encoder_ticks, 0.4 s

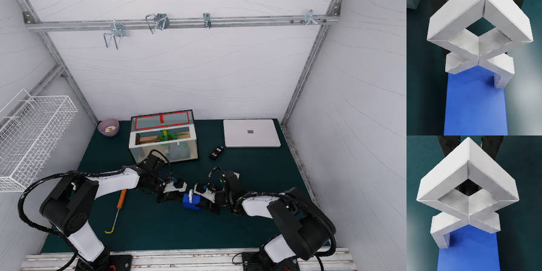R joints 31 86 25 18 -39 -31, 220 -47 56, 16 84 -52, 98 -19 0, 36. L joints -30 101 52 -22 47 61, 236 34 56, -15 -75 -64, -98 20 0, 17. Camera -129 -75 856, 67 0 -74, -2 -100 -2
2401,3023,2328,2254,1600,1696,36,1711,3193,2644,1794,2580,2747,17

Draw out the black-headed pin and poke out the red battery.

2401,3022,2328,2251,1600,1696,26,1749,3189,2643,1752,2591,2802,0
